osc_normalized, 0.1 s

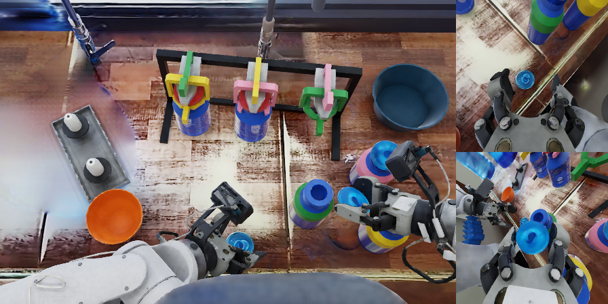R 376 -186 175, 38 81 -45, 64 -58 -50, 64. L 323 -10 90, 39 -60 -70, -70 -68 20, 77. Camera 166 20 893, 38 0 -92, 0 -100 0

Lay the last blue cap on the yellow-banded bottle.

[0.000, -0.004, -0.016, -0.072, -0.077, 0.046, 0.10, -0.008, 0.016, -0.018, 0.098, 0.037, 0.007, -0.27]
